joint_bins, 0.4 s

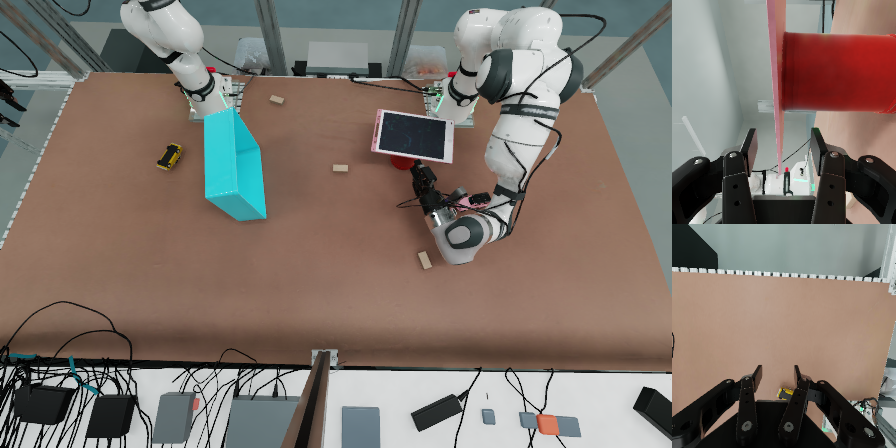R joints -20 -11 -30 -124 -4 115 40, 309 -921 301, 0 0 -100, -100 -2 0, 55. L joints -8 56 0 -84 -38 54 -115, 361 300 146, -94 -33 4, -4 1 -100, 50. Camera 840 28 931, -32 0 -95, -2 100 1

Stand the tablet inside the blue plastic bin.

128 128 128 128 128 128 128 156 126 121 127 114 127 135 131 145
